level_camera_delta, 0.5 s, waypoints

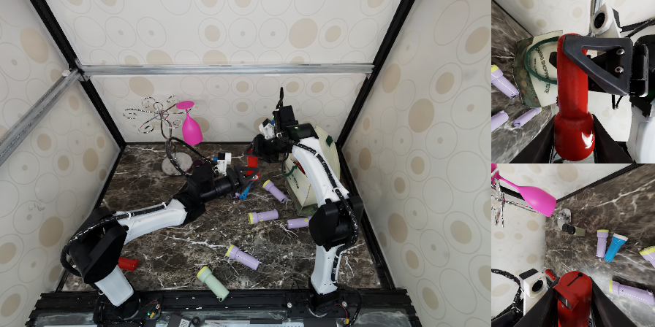R 25 604 546, -67 69 29, 73 67 11, 38. L 32 610 461, 89 4 46, 12 -98 -16, 45. Camera 878, 1 77 64, 100 -1 0

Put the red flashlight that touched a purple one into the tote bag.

R500499500501500500483 L499501501500499501514
